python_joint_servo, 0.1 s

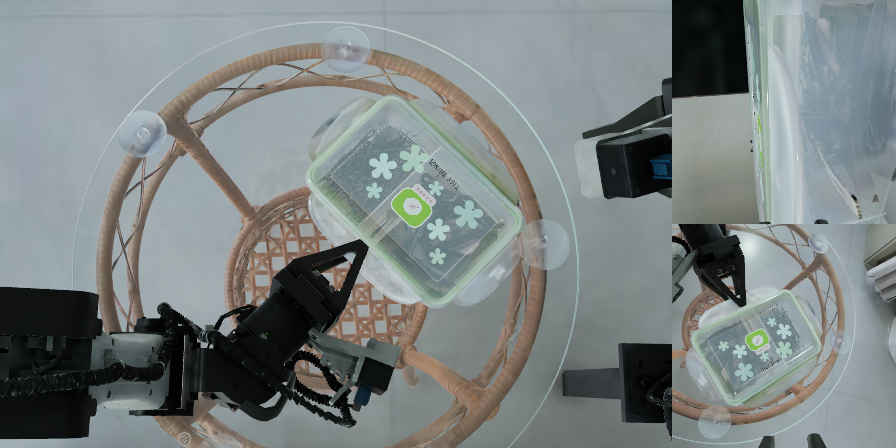R joints 38 69 90 -77 -27 -64, 154 -182 332, 11 66 -75, 91 23 33, 16. L joints -90 120 35 69 -44 77, 120 -17 61, 70 -68 -21, -16 13 -98, 19. Camera -8 -6 854, 20 1 -98, 2 -100 -1
right.servo_j([0.667, 1.205, 1.564, -1.350, -0.465, -1.121])
right.gripper.move(0.016)
left.servo_j([-1.566, 2.099, 0.607, 1.198, -0.776, 1.346])
left.gripper.move(0.019)

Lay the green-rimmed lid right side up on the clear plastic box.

right.gripper.move(0.015)
left.servo_j([-1.607, 2.003, 0.575, 1.141, -0.819, 1.337])
